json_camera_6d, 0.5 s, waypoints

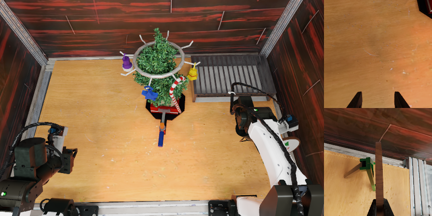R 391 123 761, 76 34 56, 16 73 -66, 8. L -313 142 737, 11 -22 97, 99 13 -8, 36. Camera 924, -2 -46 -89
{"right": {"position": [0.391, 0.123, 0.761], "rotation": [0.631, -0.593, -0.501, 0.160, 0.731, -0.663], "gripper": 0.008}, "left": {"position": [-0.313, 0.142, 0.737], "rotation": [0.113, -0.966, -0.235, 0.987, 0.135, -0.082], "gripper": 0.036}}

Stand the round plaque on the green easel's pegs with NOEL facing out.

{"right": {"position": [0.398, 0.123, 0.745], "rotation": [0.588, -0.593, -0.550, 0.111, 0.732, -0.672], "gripper": 0.000}, "left": {"position": [-0.313, 0.142, 0.737], "rotation": [0.114, -0.965, -0.237, 0.986, 0.139, -0.090], "gripper": 0.036}}
